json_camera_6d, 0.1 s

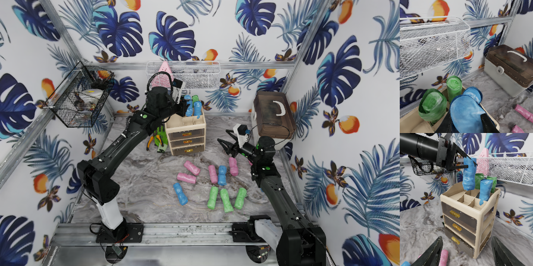R 107 14 730, -76 -48 43, 65 -60 47, 61. L -55 -149 767, 59 -42 69, 80 41 -43, 26. Camera 886, 0 -62 -78
{"right": {"position": [0.107, 0.014, 0.730], "rotation": [-0.030, -0.637, -0.770, 0.647, -0.600, 0.471], "gripper": 0.061}, "left": {"position": [-0.055, -0.149, 0.767], "rotation": [0.107, -0.807, -0.580, 0.803, 0.415, -0.429], "gripper": 0.026}}

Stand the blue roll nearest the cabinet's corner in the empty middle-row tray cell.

{"right": {"position": [0.109, 0.018, 0.739], "rotation": [-0.029, -0.656, -0.754, 0.660, -0.579, 0.479], "gripper": 0.062}, "left": {"position": [-0.060, -0.157, 0.772], "rotation": [0.145, -0.788, -0.598, 0.794, 0.454, -0.405], "gripper": 0.000}}
